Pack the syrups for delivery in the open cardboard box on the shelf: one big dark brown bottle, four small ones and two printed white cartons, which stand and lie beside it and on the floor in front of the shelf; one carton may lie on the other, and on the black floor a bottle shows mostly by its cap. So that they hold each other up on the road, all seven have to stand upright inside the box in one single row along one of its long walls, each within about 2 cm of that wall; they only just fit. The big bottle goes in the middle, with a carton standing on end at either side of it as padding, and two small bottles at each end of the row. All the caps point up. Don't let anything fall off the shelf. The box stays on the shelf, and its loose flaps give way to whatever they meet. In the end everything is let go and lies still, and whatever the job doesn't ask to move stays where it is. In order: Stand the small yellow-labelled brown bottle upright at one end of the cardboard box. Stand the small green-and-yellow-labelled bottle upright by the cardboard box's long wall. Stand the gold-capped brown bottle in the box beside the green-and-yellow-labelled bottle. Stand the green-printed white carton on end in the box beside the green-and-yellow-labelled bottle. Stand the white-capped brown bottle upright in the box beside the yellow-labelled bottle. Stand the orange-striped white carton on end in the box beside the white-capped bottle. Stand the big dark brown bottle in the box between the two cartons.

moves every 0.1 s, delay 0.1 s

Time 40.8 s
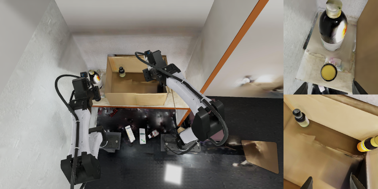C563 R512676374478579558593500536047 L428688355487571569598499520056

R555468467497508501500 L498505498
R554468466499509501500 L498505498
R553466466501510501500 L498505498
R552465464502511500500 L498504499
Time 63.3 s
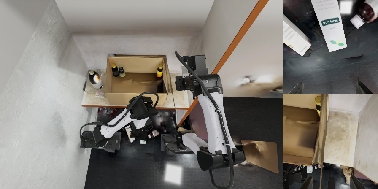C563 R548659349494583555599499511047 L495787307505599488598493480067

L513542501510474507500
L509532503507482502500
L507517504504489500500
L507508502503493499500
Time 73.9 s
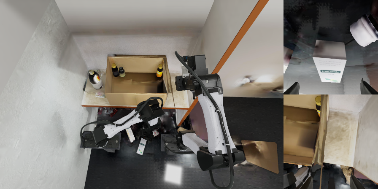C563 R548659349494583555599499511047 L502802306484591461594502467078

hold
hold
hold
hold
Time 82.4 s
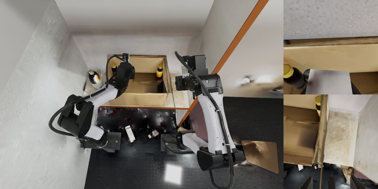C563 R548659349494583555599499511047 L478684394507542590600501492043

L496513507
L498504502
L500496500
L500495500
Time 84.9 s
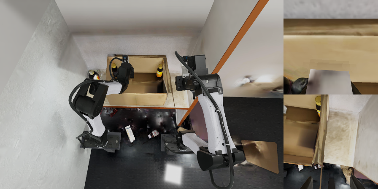C563 R548659349494583555599499511047 L475701406502544590600500498044

L503501506
L503501504
L502501503
L502501502
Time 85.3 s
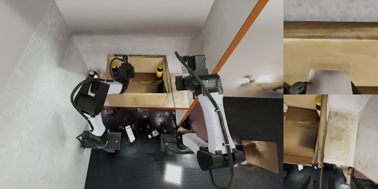C563 R548659349494583555599499511047 L476701408502542591600499498044

L502501502
L502501502
L502501502
L502501502
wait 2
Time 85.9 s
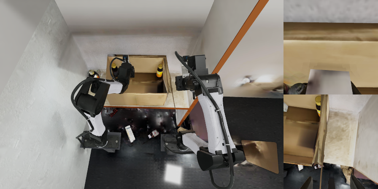C563 R548659349494583555599499511047 L476701408503542591600499498044

hold
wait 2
L501497499
L500494499
L500494499500500500524
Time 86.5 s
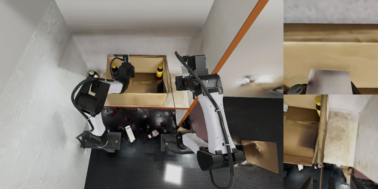C563 R548659349494583555599499511047 L476701408502542591600499498044

L500495499500500500524
L500494499501500500520
L500491500
L500491500
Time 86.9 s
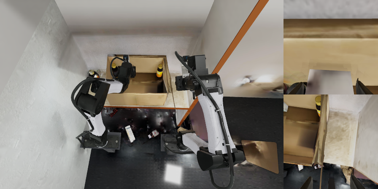C563 R548659349494583555599499511047 L476702408502544590600500497066

L500491500
R492512489497495498500 L500487500
R484524478493489496500 L500482500
R476540463489482493500 L500471494502500499510
R473548456486478491500 L501457489504500499510
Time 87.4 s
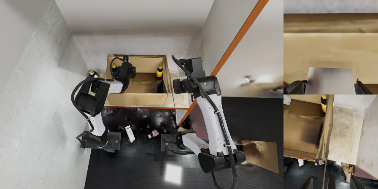C563 R544664345491586551598499518047 L476703407502547588600501497069

R475553452485476489500 L502445486506500498505
R477555453485476488500 L501442484506500497500
R481559455485476486510 L495442477501501498500
R483561458485477485510 L488440471497503499500
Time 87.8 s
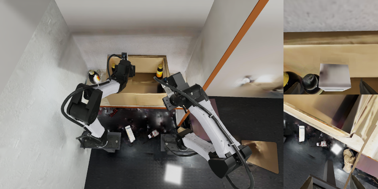C563 R534681329488594531588495547049 L474693402502550587600502497076

R484564465484480485505 L477437466495502498500
R484567471484482485500 L469437464494502498500
R485571477484485486500 L460446461493500497500
R487573479483487487500 L458454460492499497500
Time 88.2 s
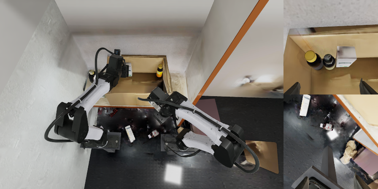C563 R527703319497599511572494569057 L464679388500563578600504496076

R488573482484488489500 L458462458492497496500
R489574481484486491500 L459465457492496496500
R492574480486483494500 L460467455492494496500
R495574480487481496500 L460468454493493496500
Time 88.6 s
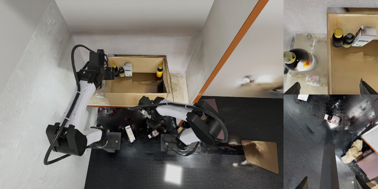C563 R520728317507600498562497579057 L446671372496577564600503503076

R501573481488479497500 L461470452494491497500
R506573482488477497500 L463471450494489497500
R510573485491473496500 L478478469498494498500
R512573488493470496500 L492484489
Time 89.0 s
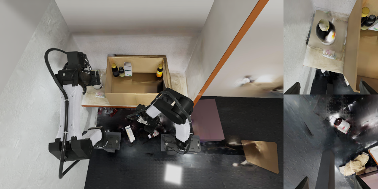C563 R518754316509599492546503589057 L432663355490585552598501518076

R509566490497466494500 L501492498503502500500
R502559496502463493500 L502495497
R493550501508461493500 L501495497
R492544503511462491500 L501495497
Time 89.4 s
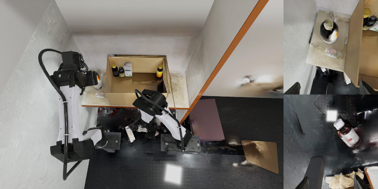C563 R519775313514599491520506598057 L431662354491585552598500518076

R495538501514464490500 L501495497
R496535501516465490500 L501495497
R500533502517469490500 L501495497
R503532504518472491500 L501495497
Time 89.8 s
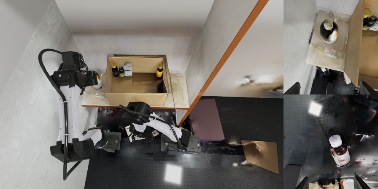C563 R514791312521597513476492597057 L431662354491585552598500518076

R507529507513482493500 L501495498
R510525508508490494500 L500496499
R508515508505496496500 L500497500
R506507505503497497500
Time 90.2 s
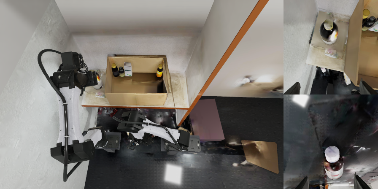C563 R513800313521594527459483590057 L431661354491584553598500518076

R505503503502498498500
R506503502
R506503502
R507503501
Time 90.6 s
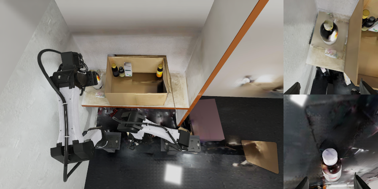C563 R513801314521593529457482589057 L431660354491584553598500518076

R507502501
R507503501
R507503501
R507503501
R507502501
R507503501
R506502501
R505502500
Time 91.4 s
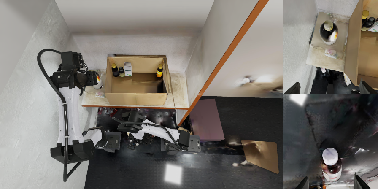C563 R513801314521593530457482588057 L431660354491584554598500517076

R504501500
R504501500
R504501501
R504501501
R504501501
R504501501
R504501500
R504501500
R504502500
R505510503501498499500
R504518506501496499500
R506516505500496498500
R507514505500497498500
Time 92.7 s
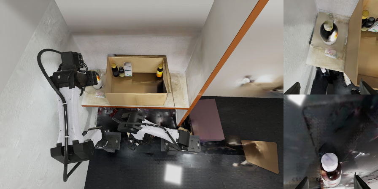C563 R514805315521593531455481587057 L431660354491584554598500517076

R504514505
R504514505
R505512504500498498500
R504508503
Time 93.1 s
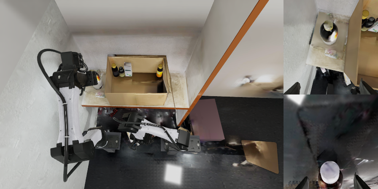C563 R514809316520593531453481586057 L431660354491584554598500517076

R503507503
R503507503
R504509503
R505510502
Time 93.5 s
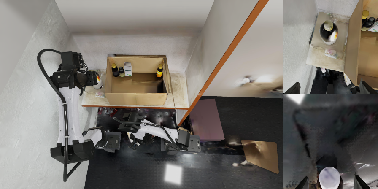C563 R514811316520593531452482586057 L431660354491584554598500517076

R505508502
R505504502
R504502502
R503501502
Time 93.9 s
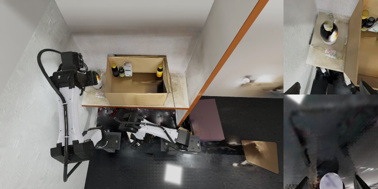C563 R515814317520593531451482585057 L431660354491584554598500517076

R503501501
R503501501
R503501501
R503501501
R503501501
R503501501
R503501501
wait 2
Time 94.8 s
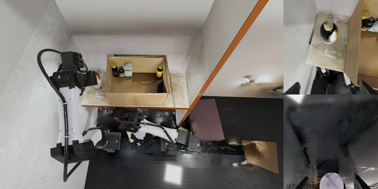C563 R516814317521593531452482586057 L431660354491584554598500517076

hold
hold
R500500500500500500460
R500500500500500500460
R500500500500500500466
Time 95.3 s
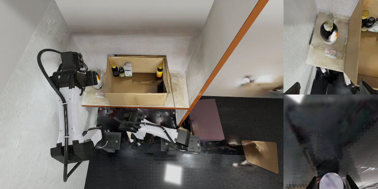C563 R516814317521593531451482586035 L431660354491584554598500517076

R500500500500500500475
R500500500500500500476
R500500500500500500476
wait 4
R499485499
R499471498
R499454498497506502490
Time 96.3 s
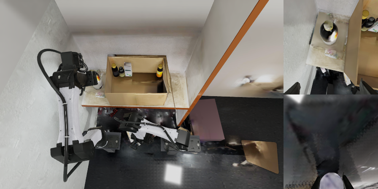C563 R517813317522592531451483586025 L431660354491584554598500517076

R492443500496513505490
R492439501492523508490
R496438499489530510490
R502438497487533512490
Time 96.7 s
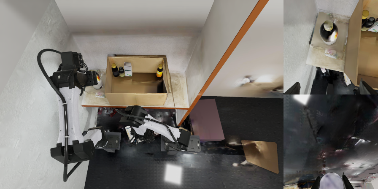C563 R518796318524594524463486592025 L431660354491584554598500517076

R503439495487534513490
R500437493488534515490
R496434492489534516490
R486430492493530516490
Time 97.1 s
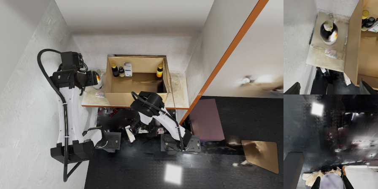C563 R522775318520598505498495600025 L431660354491584554598500517076

R477427494497526515490
R471426497500522514490
R468426501503520514490
R466426506505518514490
